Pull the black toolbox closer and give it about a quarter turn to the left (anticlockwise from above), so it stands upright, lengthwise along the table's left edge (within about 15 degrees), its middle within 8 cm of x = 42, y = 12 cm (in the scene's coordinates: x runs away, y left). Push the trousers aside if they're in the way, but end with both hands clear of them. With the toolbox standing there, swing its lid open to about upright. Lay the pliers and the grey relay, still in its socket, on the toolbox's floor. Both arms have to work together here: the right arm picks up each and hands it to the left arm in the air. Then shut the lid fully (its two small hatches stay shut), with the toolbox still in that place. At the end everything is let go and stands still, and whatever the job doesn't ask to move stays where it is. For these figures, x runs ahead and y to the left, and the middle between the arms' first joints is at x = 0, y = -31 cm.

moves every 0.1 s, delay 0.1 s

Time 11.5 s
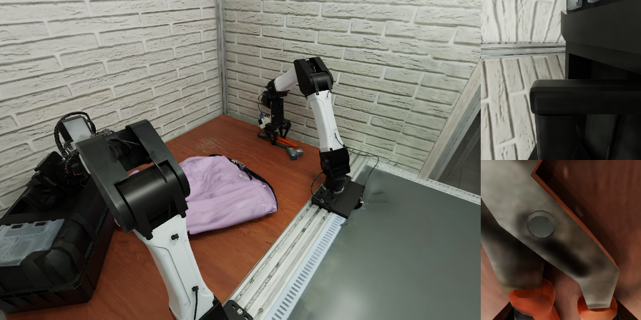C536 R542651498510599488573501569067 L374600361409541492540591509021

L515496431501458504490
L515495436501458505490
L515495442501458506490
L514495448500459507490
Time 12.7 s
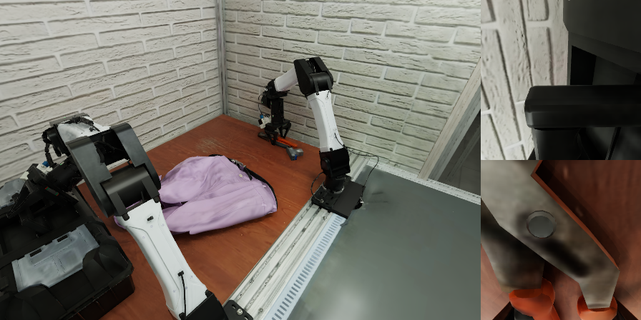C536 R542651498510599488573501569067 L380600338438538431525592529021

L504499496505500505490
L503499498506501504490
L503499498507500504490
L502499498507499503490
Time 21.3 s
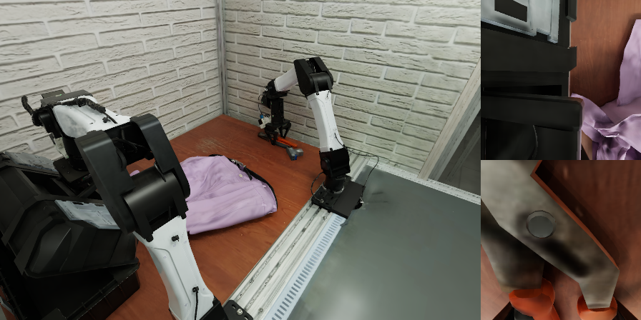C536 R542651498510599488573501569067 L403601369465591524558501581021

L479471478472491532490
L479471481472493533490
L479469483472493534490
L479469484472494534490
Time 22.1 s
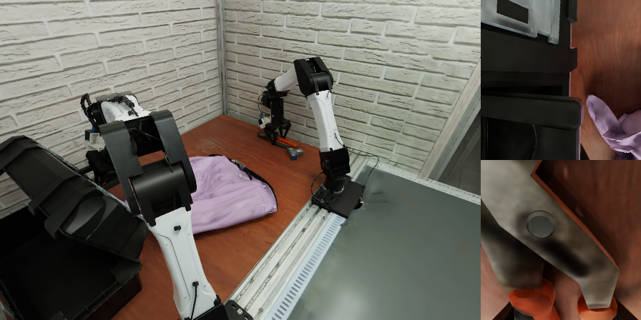C536 R542651498510599488573501569067 L408606374444583497552538577021

L483468490471498536490
L483468491471498536490
L484468492471499537490
L485468493471500537490
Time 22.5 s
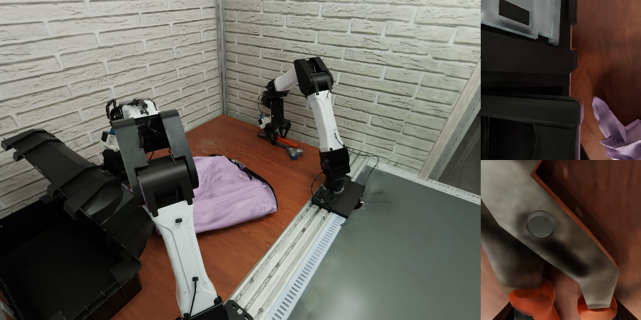C536 R542651498510599488573501569067 L410609377434573486547555569021

L486469495471500537490
L488474496477501529490
L490477496483502521490
L491479496489502514490
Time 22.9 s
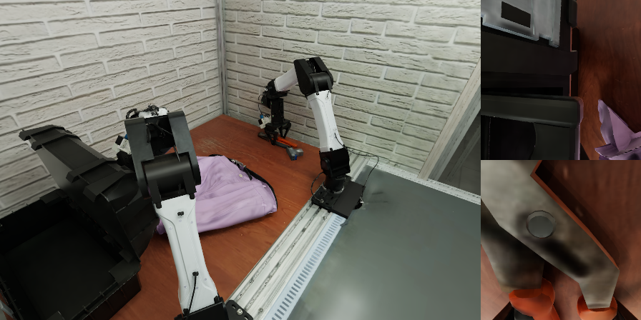C536 R542651498510599488573501569067 L412613379425563478541569560021

L490479495490502513490
L492483497491502511490
L494486498491503509490
L495489499492503507490
L496491500493503506490
L498494501493504505490
L499496501494504503490
L500499502495504502490
L500499503495504502490
L500499502495504502490
L500499502495504502490
L500499502495504502490
L500499502495504502490
L500499502495504502490
L500499502495504501490
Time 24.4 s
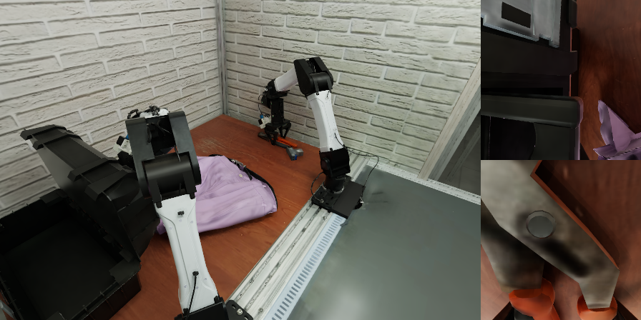C536 R542651498510599488573501569067 L412613379425562478540570559021

L500499502495504501490
L500498502496503501490
L500498502496503501490
L500498501496503501490
L500498501496503501490
L500498501496503501490
L500498501496503501490
R500492498 L501499502496503501540
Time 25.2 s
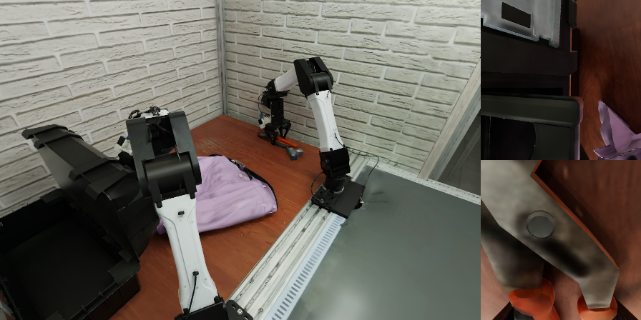C536 R542651498510599488573501569067 L412613379424561478540571558021

R499483497 L502499503496503500540
R494461497500499501490 L504500504496502500532
R489439497501499503490 L503502498496499500500
R467429498506499512490 L509500499498500502500
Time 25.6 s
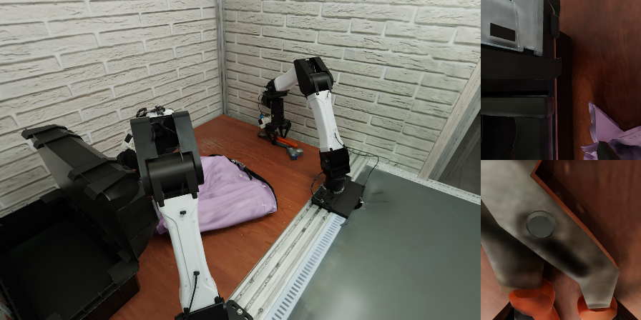C536 R542649498511599487573501569067 L414613383423561483544571555061

R446427499511498522490 L516498502499501504500
R428430495514498531490 L533490511505508507500
R418432497517497537490 L547484517512514508500
R414432496517496540490 L545490525522515496500
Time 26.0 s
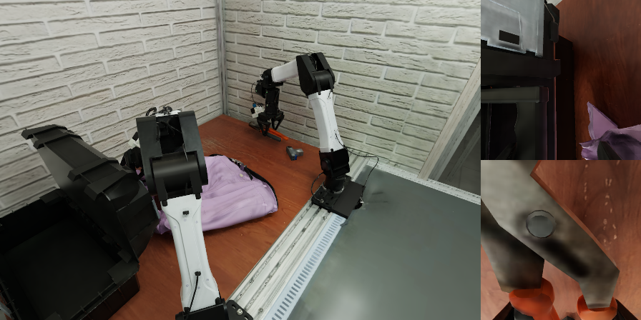C536 R528637497495600493570508571067 L419611385417554487541575552061

R415431494516495542490 L535496535530514485500
R417425489515493543490 L521500541535513475500
R418418486514492545490 L514501539536512470500
R422409480514489546490 L517492541537516469500
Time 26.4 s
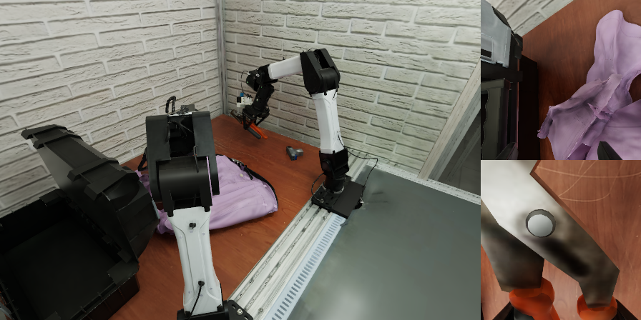C536 R506627492464593502561522576067 L432610394424563516558555560061

R425402475513487547490 L521483545538519469500
R432397468512484546490 L527470546538524471500
R437392462512482546490 L531460546539527473500
R446389454511480546490 L534449540539530476500
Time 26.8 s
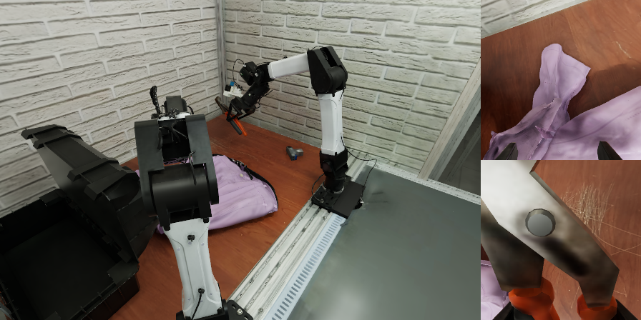C536 R487613483435576501543535583067 L437607405449570550579515560061

R453387448511478546490 L537440535539532479500
R463385442511475545490 L540431526538535483500
R470383438511474544490 L543424519538537486500
R481383432511472543490 L546419507538540490500
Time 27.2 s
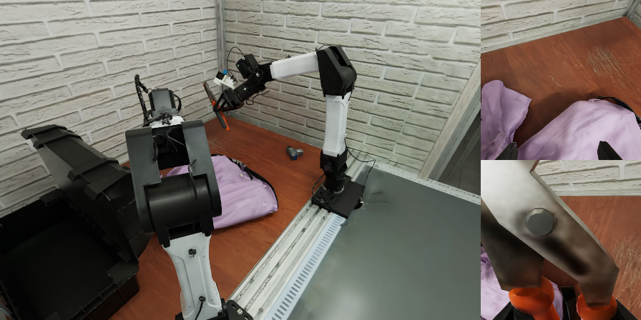C536 R474597468416553489515543589067 L446594414480553582592482535061

R491384427511470543490 L548417497537541494500
R503387423511469542490 L552418481536544499500
R512391421512468541490 L555418469536546504500
R524396417513466540490 L555426457534546508500
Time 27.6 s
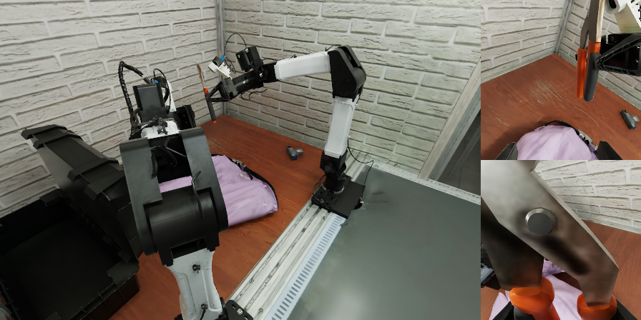C536 R470578449410528468481541589067 L458574413515523596596472492061

R534400415515465540490 L554433450531544512500
R544408417515465538490 L548446450526539512500
R550414420516466536490 L542456452522534512500
R550424431515471533490 L530470462515526509500
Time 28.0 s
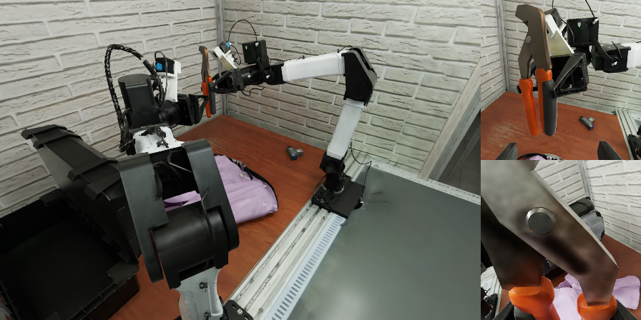C536 R475561427419507441445528579067 L471557402549498587586490451061

R547434440514475530490 L521480471510519507500
R539446456511482524490 L512488480505513504500
R531455468509488520490 L506493486501508501500
R524462480507494516490 L499497494497503498500
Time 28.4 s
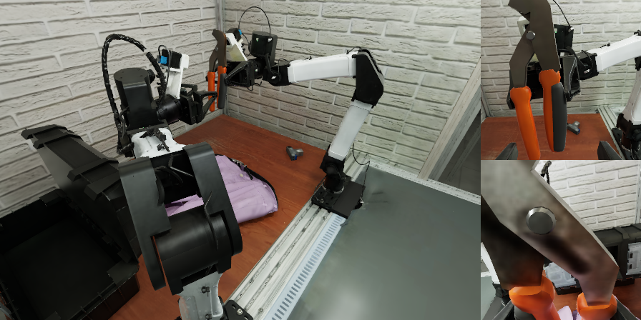C536 R483551412436498423423511563067 L477551396564492577577504436061

R521466487506497513490 L494500501494499495500
R515469493505500511490 L494500501494499495500
R510471498504503509490 L494500500494499495500
R510471498504503509490 L495500500494499495500
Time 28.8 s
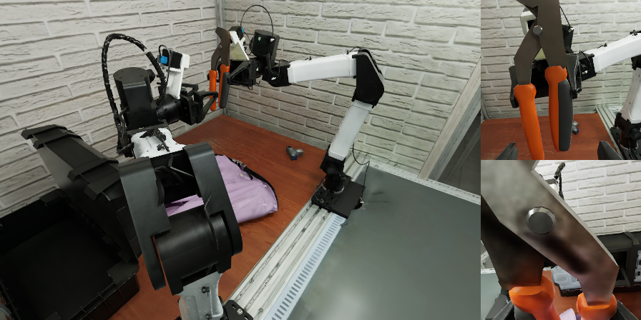C536 R484550410439497421421508560067 L478551395565492576576504435061

R510471497504503509490 L495500500495499495500
R510470496505503510490 L495500500495499495500
R510469496505503511490 L495500500495500495500
R511468497505503512490 L495500500495500496500
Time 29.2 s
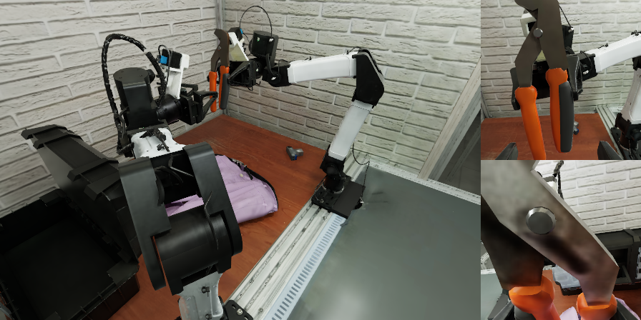C536 R484551410439497421421511560067 L477551395564492576577503436061

R511467497505503512490 L495500499495500496500
R511467496505503512490 L495499499495500496500
R511467496505502512490 L496499499495500496500
R511467496505502512490 L496500499495500496500
R511467496505503512490 L496500499495500496500
R511467496505502512490 L496499499495500496500
R511467496505502512490 L496499499495500496500
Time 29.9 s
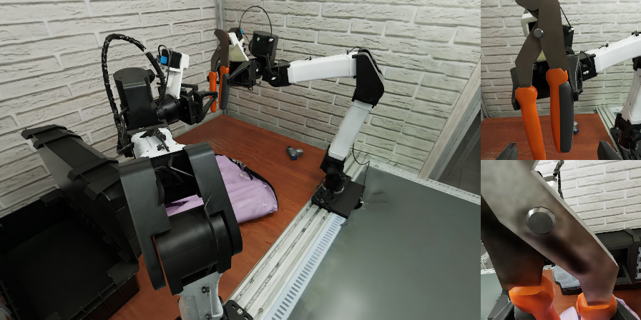C536 R484551410439497421421510560067 L477551395564493576577503436061

R511467496505503512490 L495499499495500496500
R500500500500500500490 L500500500500500500500
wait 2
R503489499502501503490 L497501500
R507479497503501507490 L498501500
R508477496504501508490 L498501500498500498500
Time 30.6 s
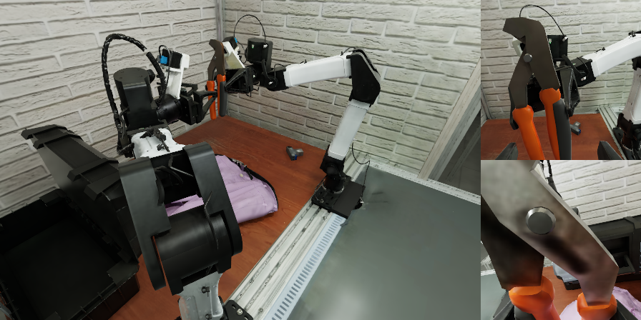C536 R482557411439499420422518559067 L477551396564492577577505436061

R508476497504501509490
R508476497504501509490 L499500500499500499500
R508476497504501509490 L500500500500500500500
R508476496504501509490
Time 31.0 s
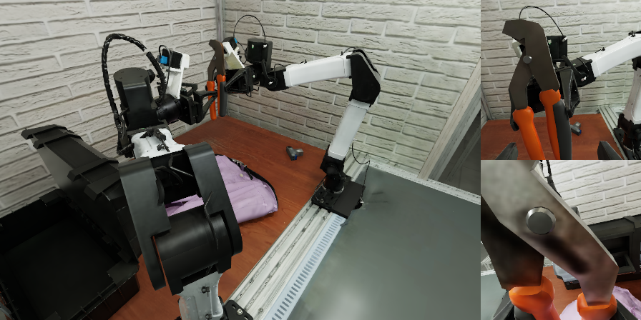C536 R482557411439499420422518559067 L477551396564492577577506436061

R508476497504501509490
R508476497504501509490
R508476497504501509490
R508476496504500509490
R508476496504500509490
